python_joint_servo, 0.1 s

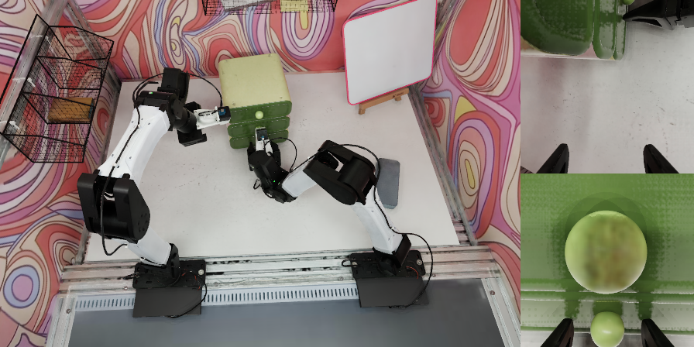R joints 52 130 61 45 42 16, 405 35 39, 95 13 -29, 14 -99 0, 52. L joints -12 92 82 -56 8 70, 365 204 186, 37 -21 -90, -93 -16 -34, 59. Camera -188 39 933, 47 0 -88, -4 -100 -2
right.servo_j([0.905, 2.274, 1.063, 0.794, 0.730, 0.272])
right.gripper.move(0.052)
left.servo_j([-0.204, 1.597, 1.432, -0.984, 0.134, 1.221])
left.gripper.move(0.059)

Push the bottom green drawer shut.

right.servo_j([0.929, 2.250, 1.022, 0.805, 0.753, 0.286])
right.gripper.move(0.051)
left.servo_j([-0.204, 1.594, 1.429, -0.984, 0.133, 1.223])
